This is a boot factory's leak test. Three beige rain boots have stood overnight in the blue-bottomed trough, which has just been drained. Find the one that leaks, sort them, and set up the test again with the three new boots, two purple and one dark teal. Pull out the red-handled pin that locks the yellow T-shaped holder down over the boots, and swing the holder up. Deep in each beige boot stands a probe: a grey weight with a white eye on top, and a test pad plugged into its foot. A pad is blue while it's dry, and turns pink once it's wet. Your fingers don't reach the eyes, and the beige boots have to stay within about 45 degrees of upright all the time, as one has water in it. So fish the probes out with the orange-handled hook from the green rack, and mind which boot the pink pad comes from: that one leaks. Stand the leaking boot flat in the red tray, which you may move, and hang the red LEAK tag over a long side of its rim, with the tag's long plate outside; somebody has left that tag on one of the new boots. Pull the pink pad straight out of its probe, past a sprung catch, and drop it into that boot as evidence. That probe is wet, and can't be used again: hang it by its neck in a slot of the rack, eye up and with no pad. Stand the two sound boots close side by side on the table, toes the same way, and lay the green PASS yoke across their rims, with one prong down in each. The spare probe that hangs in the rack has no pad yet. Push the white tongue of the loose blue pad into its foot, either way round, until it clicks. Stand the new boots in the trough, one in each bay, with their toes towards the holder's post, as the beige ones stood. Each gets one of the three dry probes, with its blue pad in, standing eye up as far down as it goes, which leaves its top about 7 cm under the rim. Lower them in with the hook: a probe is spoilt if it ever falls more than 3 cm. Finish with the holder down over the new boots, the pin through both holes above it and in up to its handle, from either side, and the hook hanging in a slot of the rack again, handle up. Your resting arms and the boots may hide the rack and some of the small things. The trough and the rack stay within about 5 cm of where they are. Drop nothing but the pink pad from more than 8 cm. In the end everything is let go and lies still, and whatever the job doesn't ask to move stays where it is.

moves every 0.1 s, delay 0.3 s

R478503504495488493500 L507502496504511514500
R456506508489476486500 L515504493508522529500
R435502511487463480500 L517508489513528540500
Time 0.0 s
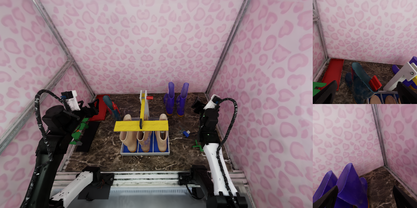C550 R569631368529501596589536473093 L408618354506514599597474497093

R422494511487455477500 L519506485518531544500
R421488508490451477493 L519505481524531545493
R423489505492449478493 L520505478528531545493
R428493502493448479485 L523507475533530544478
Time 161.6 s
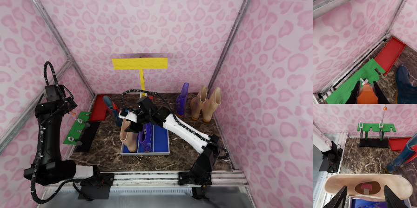C550 R450644333414550502505505600063 L360640359444563554567496574020

R578510513480541485500 L502500506501504500490
R582521515477546484500 L502501505501503500490
R578532517476549485500 L502502505501503500490
R573536519476550487500 L502502505501503500490
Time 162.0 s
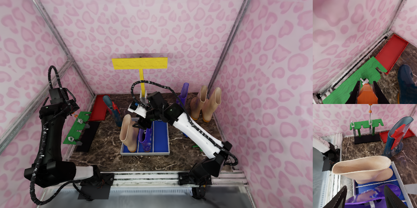C550 R465636337417554515525512596063 L360644360444564553567497574020

R567541519477550490500 L502502504500503500490
R563543519478551492500 L502502503
R560547519479551493500 L501501502
R557547519479551495500 L501502501
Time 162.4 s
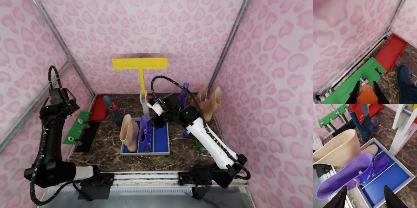C550 R489643345436567537566524571063 L360644360445563554568496573020

R555551519479550496500
R553553519479550497500
R552556519479549498500
R550559520479548498500
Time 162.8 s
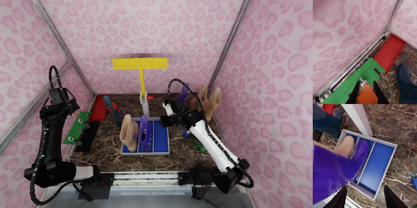C550 R508659352460580545592530527063 L361644361446563555569496572020

R552563515476548497505
R554564510474547496505
R558556501472545493500
R562549494470543490500
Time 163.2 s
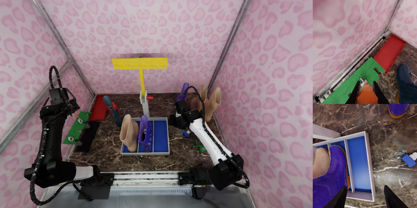C550 R526678357482590539593529475064 L361645361446563555569496572020

R556538492473535490500
R549527494477528491500
R531512495486517493500
R518503493491510494500
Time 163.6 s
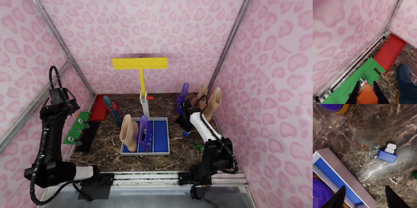C550 R545697358498599517572513432067 L361645361446563555569496572020

R510500490493505495500
R508499490494503495500
R508499491494502495500
R508499491494502495500
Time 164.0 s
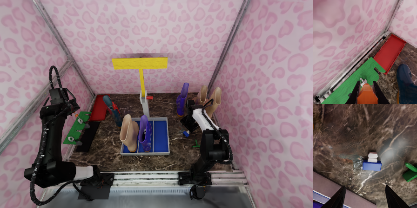C550 R554703358502600506559503419067 L361645361446563555569496572020

R507500492495502496500
R505501493495501497500
R503502495496501498500
R501501498
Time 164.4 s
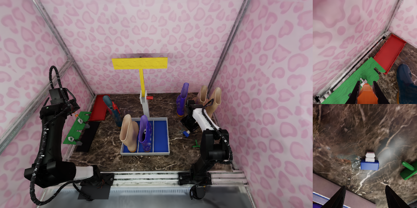C550 R555702357505600504558500419067 L361645361446563555569496572020

hold
hold
hold
hold
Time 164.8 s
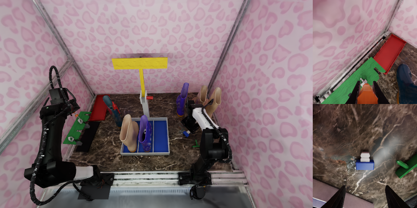C550 R557703356507600499557496418067 L361645361446563555569496572020

L503501500
L507501500
L509501499
L512501499
L512500497
L512499496
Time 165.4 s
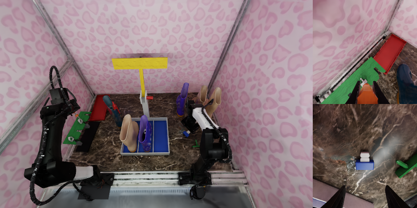C550 R557702356507600499557495418067 L361645361446563555569497572020

L510498496
L510497495
L507496495
L508496494
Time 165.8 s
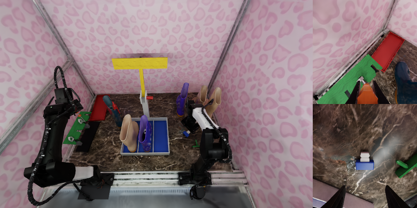C550 R557702356507600499557495418067 L365646362447564555570497571020

L508495494
L508495494
L505495495
L502496495
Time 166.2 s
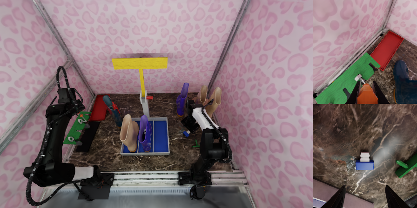C550 R557702356507600499557495418067 L368646362446564555570498571020

L500496495
L501495495
L501495496
L501495496
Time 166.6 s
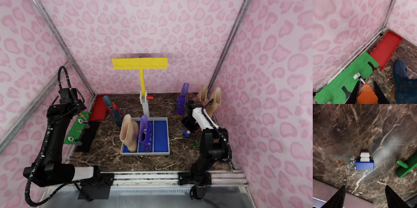C550 R556702356507600499557495418067 L369646361446564555570497572020

L501495496
L500497497
hold
hold
hold
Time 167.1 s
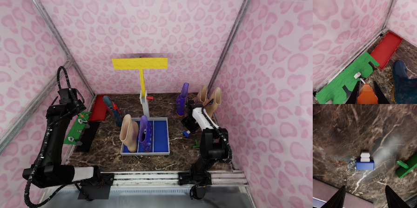C550 R556702356507600500557496418067 L370645360446563555569497572020

hold
L509499496498499500490
L517497490496498500490
L523485492497499500490
L521471495
L511475492502499500490
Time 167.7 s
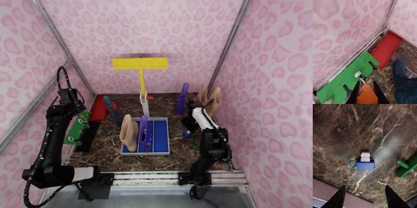C550 R556702356507600500557496418067 L371645359445564554569498572020

L503489487501500500490
L493508466498501500490
L488514451498503499490
L485516439499504499490
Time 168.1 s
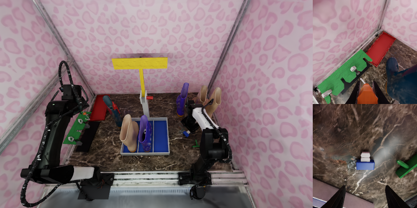C550 R556702356507600500557496418067 L378637358447563557570496571020

L485513437501505499490
L487511449501503500490
L488510461500502501490
L495507484499503500490
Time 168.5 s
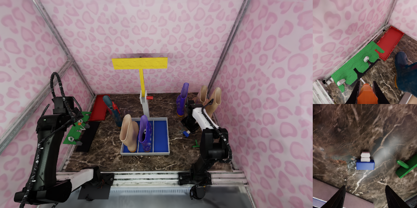C550 R556702356507600500557496418067 L374642340446564555569496573020

L499507499498505500490
L503504507498506499490
L503503507499505499490
L502501507499504500490
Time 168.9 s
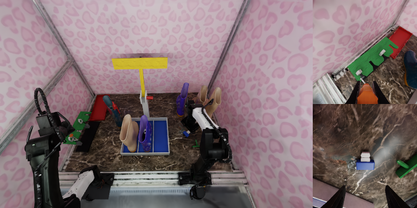C550 R556702356507600500557496418067 L369643325443561554566495575020

L501501507499504500490
L501500506
L500500505
L499498503
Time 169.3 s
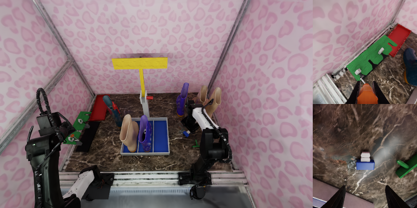C550 R556702356507600500557496418067 L370644325445562555568496573020

L499497501
L499498500
hold
hold
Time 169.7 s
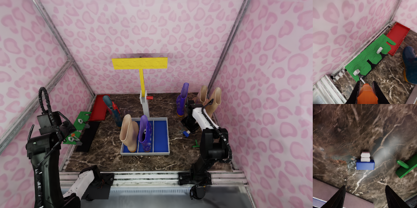C550 R556702356507600500557496418067 L370645327446563556570496571020

R499517507504500501500 L494500501
R498534514507501501500 L489501502
R498544509505501501500 L491502502
R498545503502501500500 L497503503
R499539498499501500500 L498503505501504500490
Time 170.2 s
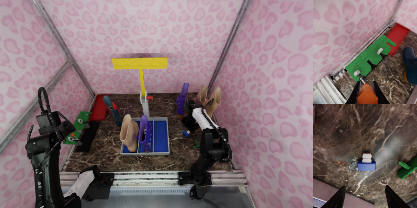C550 R556704357507600502557498418067 L369644326445563556569496572020

R499534493497501500500 L495502506501505500490
R500524493 L491501505501504500490
R500515493 L491500505501504500490
R500507496499500500460 L490501506500503500490
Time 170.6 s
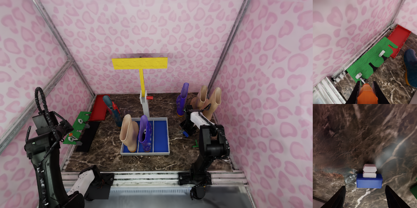C550 R556716357506600502557498418067 L366644327445562556569495572020

R500505495499500500460 L490501506500503499490
R501505493498500500460 L488501504499502499490
R501505494498500500460 L487501501500500500490
R501492491497500500460 L493498501
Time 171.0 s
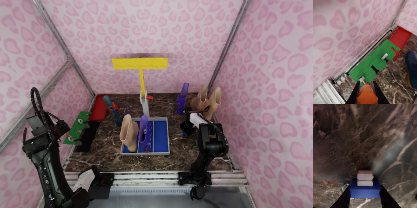C550 R556720357506600502557498418048 L362644327445562557569495572020

R501478488496499500460 L498496502
R498467497505494501490 L502492501500502500490
R496457510516489501490 L504487499499502499490
R491456519530481503490 L503477499500501500490
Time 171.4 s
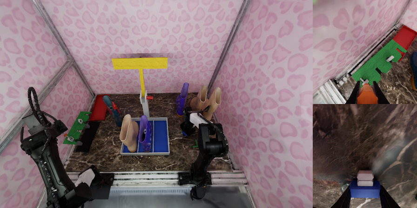C550 R556720357507600501557497418047 L358646327445564554568496573020

R486462521538474503490 L502472500501501500490
R482471515539468503490 L502483499
R479474515540465503490 L503493498
R476472517542463504490 L513502492498496499490
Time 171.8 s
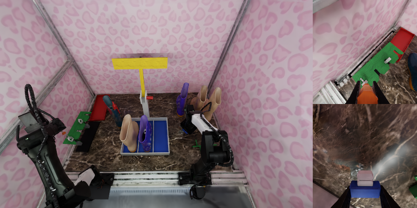C550 R554709359504598518565511424047 L358640328445562556569496572020

R475470517543462505490 L522502486498492500490
R473467517545461505490 L531501485499492500490
R473465516546461505490 L532502481500490500490
R470463514547461505490 L530503482499491500490
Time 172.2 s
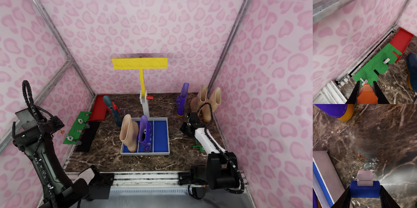C550 R547704358489587548583535456047 L359639329446564555569497572020

R469459511549460506490 L529503483498492500490
R467457508549460506490 L525490489498496500490
R467456504550461506490 L521474493500499500490
R464455499549461506490 L523457506505511499490
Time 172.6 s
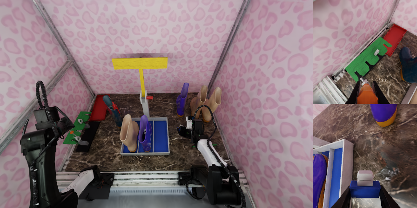C550 R539699358463565566587549500047 L373639328448564557572497570020

R464458495548462507490 L528452517507523499490
R463457491547462507490 L532448520509531499490
R463455488546463507490 L537444523509537500490
R459452483547463506490 L541443520511535502490
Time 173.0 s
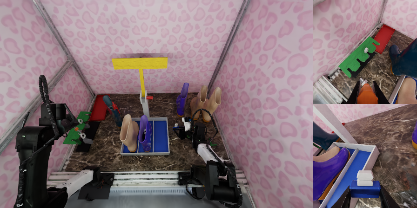C550 R529693357435536567575548546047 L382629330454562564577493563020

R455451478547463506490 L545445517512533503490
R458460480539468506490 L553452510513530505490
R464469485531474505490 L557455506515526505490
R480474493523484504490 L561458500517523504490
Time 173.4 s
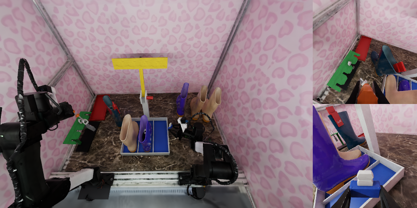C550 R517685353413509549549533581047 L392609339476551583593486535020

R491478496517491503490 L557457498519518502490
R499483498512496502490 L561458500521516500490
R500487499508498501490 L565458501521516497490
R500491501506499501490 L570462501520517495490
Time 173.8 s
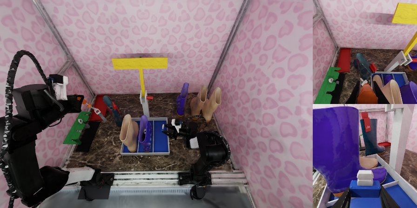C550 R506679348404496526525515596047 L413596342506539592599488498020

R501492501505499501490 L575466502519519495490
R501493501504499500490 L580475502516522495490
R501496501 L583480502514525495490
L582492503508528497490
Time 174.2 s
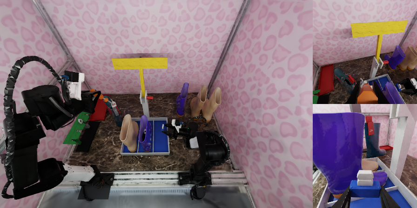C550 R505677347403494524523509597047 L438587340531523592595491470020

L582501503504531499490
L570518502497530503490
L558530501492528507490
L542541499488524511490
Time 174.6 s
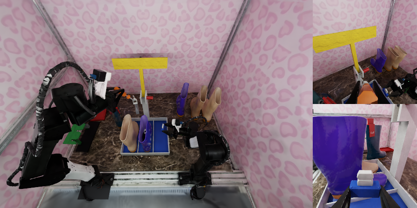C550 R505676347403493522522507597047 L463587343553517583585494447020

L532549495485521515490
L524543496487516513490
L520534500490512510490
L512517499494507505490
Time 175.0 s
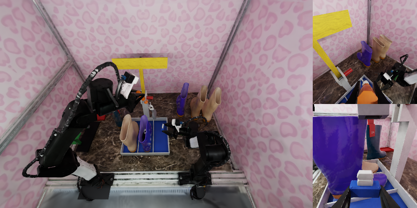C550 R505676347403493522522507597047 L482600347568531566570496429020

L505503497498505501490
L501494494500503499490
L499491494501502498490
L499491495
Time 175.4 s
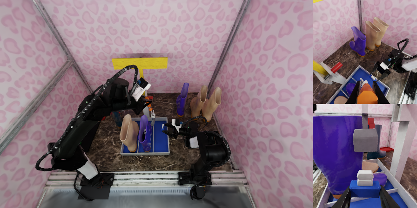C550 R505676347403493522522507597047 L488612349570546555564495423020

L500493496
L500494496
L500496497
L500497498
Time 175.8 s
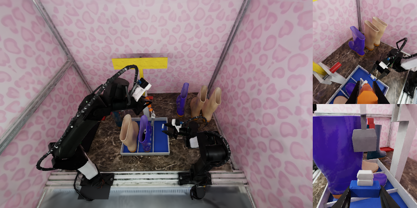C550 R505676347403493522522507597047 L488612348570547554563495422020

L499497499
L499497499
L499497499
L499497499
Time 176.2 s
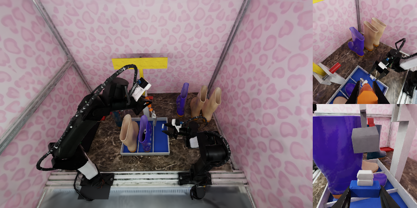C550 R505676347403493522522507597047 L489611348571546553562495422020

L499498500
L499498500
hold
hold
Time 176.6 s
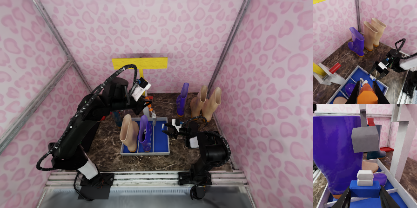C550 R505676347403493522522507597047 L489611348571546553562495422020

hold
R489499506500502500490
R479499511499504500490
R472498511499503500490
R472501510498503500490
R476503508498502500490
R477505506497501499490
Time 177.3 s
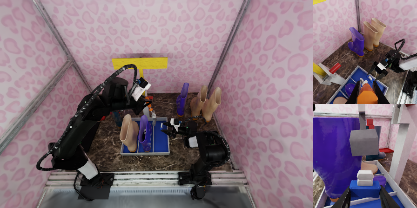C550 R502674348403492522522505597047 L489611348571546553562495422020

R484507505497501499490
R491508504496501499490
R497510504496502499490
R498510503496501499490
